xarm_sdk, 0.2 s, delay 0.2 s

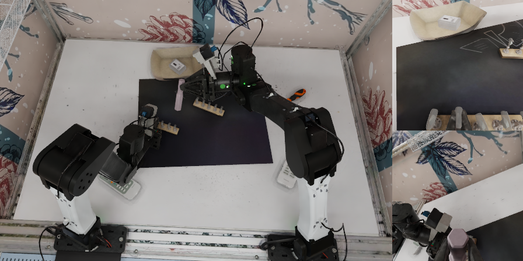R 425 61 187, -9 99 -11, 90 3 -44, 19. L 375 156 33, 87 -28 -41, -30 -95 1, 5. Camera -41 17 891, 42 0 -91, 5 -100 2
right.set_servo_cartesian([425.3, 61.5, 187.2, -104.2, -63.1, 18.0])
right.set_gripper_position(177)
left.set_servo_cartesian([375.3, 155.7, 33.2, 178.8, -65.7, -16.6])
left.set_gripper_position(46)

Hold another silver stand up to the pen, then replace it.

right.set_servo_cartesian([425.3, 61.4, 187.0, -104.2, -63.1, 18.0])
right.set_gripper_position(60)
left.set_servo_cartesian([373.6, 155.9, 28.6, 180.0, -64.8, -17.6])
left.set_gripper_position(36)
